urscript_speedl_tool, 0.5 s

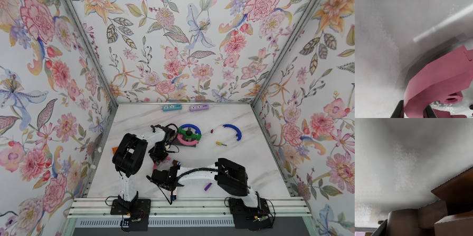R -29 873 294, -5 87 50, -100 0 -9, 54. L -122 863 355, -19 94 -29, 84 0 -55, 18. Camera 892, 0 77 63, 100 0 0

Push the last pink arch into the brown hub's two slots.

speedl(in_tool([0.000, 0.000, 0.000, 0.00, 0.00, 0.00]), a=5) # right
rq_move(219) # right
speedl(in_tool([0.009, 0.021, 0.016, 0.02, 0.01, 0.09]), a=5) # left
rq_move(255) # left
